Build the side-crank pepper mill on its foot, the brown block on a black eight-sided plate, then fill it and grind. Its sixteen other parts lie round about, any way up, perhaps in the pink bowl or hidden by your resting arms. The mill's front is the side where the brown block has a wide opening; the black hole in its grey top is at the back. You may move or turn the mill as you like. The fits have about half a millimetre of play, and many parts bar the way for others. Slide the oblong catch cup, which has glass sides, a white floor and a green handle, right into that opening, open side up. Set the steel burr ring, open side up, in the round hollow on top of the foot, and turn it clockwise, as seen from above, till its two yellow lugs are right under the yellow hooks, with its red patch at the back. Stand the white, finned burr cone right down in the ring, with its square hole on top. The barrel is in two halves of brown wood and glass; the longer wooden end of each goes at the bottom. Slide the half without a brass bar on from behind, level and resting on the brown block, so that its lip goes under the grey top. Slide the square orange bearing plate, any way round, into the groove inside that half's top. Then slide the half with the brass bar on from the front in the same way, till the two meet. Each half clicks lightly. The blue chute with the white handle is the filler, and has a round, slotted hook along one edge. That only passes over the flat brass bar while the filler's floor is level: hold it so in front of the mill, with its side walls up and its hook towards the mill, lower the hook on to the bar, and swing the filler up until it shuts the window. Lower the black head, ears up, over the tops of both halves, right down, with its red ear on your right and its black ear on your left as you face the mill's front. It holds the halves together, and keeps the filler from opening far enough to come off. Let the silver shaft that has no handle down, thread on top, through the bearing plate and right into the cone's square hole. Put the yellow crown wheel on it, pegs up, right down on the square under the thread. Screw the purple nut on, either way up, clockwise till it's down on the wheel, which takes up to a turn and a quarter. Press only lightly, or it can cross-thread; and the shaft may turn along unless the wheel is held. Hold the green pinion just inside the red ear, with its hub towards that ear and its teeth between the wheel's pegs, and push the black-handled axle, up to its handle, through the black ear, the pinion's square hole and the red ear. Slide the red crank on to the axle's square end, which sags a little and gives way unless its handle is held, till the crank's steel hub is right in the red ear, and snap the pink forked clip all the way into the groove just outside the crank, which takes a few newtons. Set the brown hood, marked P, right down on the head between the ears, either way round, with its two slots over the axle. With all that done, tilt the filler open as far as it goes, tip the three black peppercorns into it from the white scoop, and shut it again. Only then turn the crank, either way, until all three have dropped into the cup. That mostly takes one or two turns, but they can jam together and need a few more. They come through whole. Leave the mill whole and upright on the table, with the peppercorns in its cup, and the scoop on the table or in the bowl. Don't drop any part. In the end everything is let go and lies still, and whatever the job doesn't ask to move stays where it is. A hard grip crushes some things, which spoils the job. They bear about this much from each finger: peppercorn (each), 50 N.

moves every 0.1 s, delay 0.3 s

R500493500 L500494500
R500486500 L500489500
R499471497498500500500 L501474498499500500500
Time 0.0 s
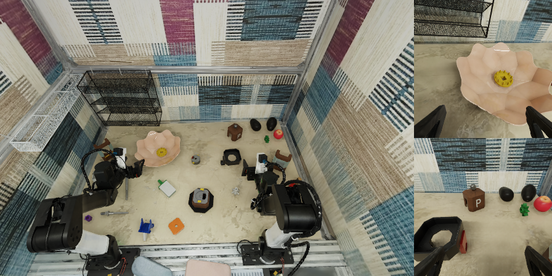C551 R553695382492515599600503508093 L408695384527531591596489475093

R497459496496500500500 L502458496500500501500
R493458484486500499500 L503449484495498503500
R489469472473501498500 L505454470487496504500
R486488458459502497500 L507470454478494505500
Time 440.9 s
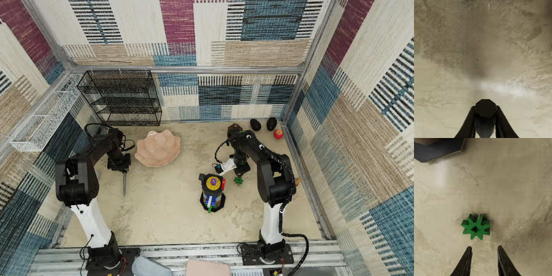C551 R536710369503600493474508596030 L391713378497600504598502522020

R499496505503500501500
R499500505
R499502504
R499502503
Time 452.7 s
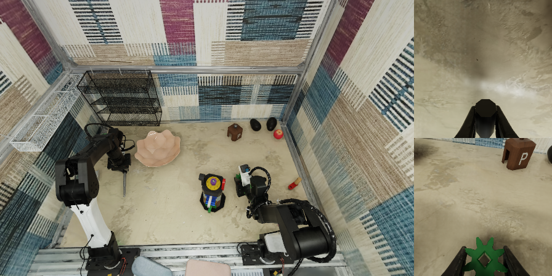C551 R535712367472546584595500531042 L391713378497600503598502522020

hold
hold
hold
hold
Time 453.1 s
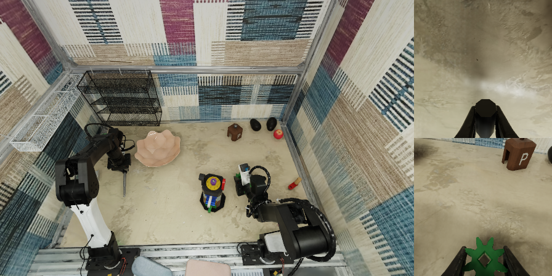C551 R535712368472546584595500531042 L391713378497600503598502522020

R501499501497497496490
R501498502495494492490
R501497503489488484490
R502498501484483478490
R501503497478478471490
R501510490472474466490
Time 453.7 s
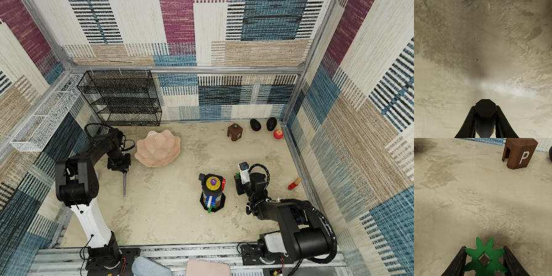C551 R536711370473550583594496533042 L391713378497600503598502522020

R502517484469473464490
R505523480467474463490
R508524477466474462490
R508520476466473461490
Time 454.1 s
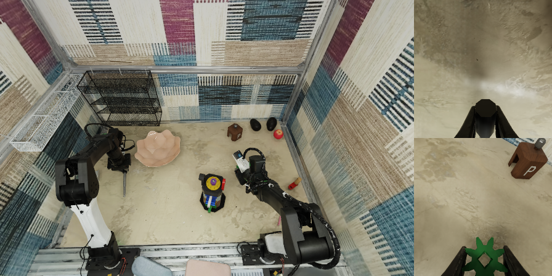C551 R536704376475566571584478550042 L391713378497600503598502522020

R510514478466473461490
R513511479467473460490
R515513478468474461490
R517515476469475462490
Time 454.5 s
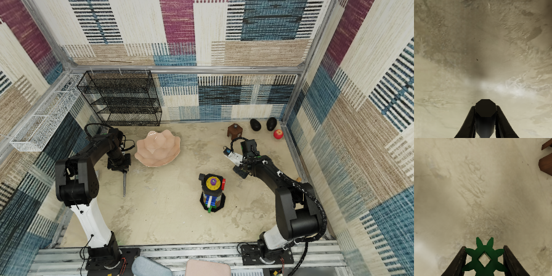C551 R537707377489588545559469574042 L391713378497600503598502522020

R518517476469476463490
R518516479470477463490
R517514481473479467490
R517512482476482470490
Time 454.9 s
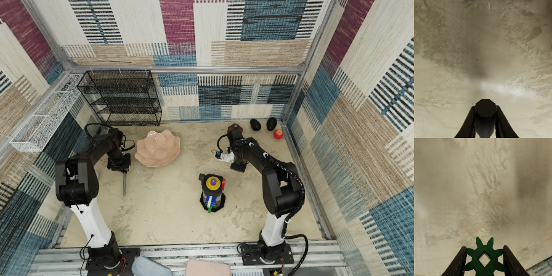C551 R539709378513596523529474592042 L391713378497600503598502522020

R516511481481487478490
R514512483485491484490
R511513484489494490490
R508514485491496493490
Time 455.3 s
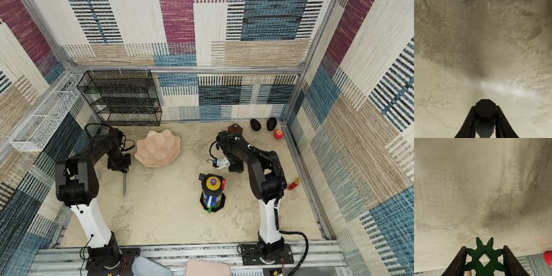C551 R541714378537592508505489599042 L391713378497600503598502522020

R506514485492497495490
R505514485492497495490
R504513486492497496490
R504511486493497496490
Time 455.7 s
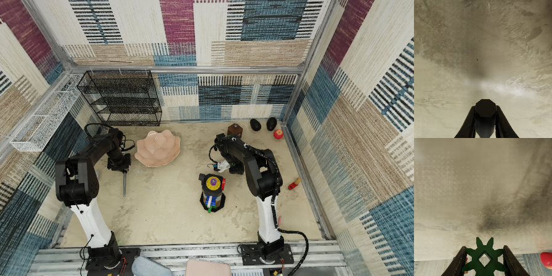C551 R543716377544590506501493600042 L391713378497600503598502522020

R504509486493498496490
R504508485493498496490
R504507485493498496490
R504506485493498496490
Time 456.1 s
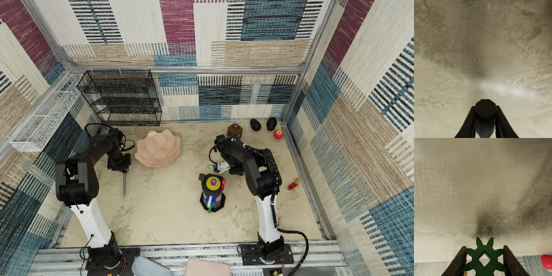C551 R543718378544589506500494600042 L391713378497600503598502522020

R504506485492498496490
R504505486493498497490
R503503489494499497490
R503502491495499498490
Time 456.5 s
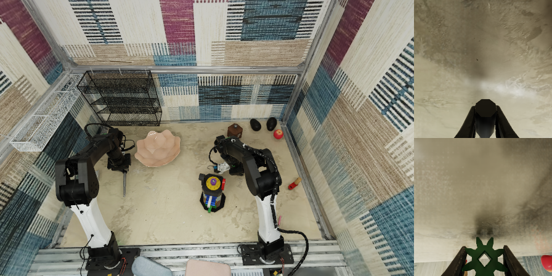C551 R543719377545589505499494600042 L391713378497600503598502522020

R502502492496500499490
R501502495
R500502497
R500502498
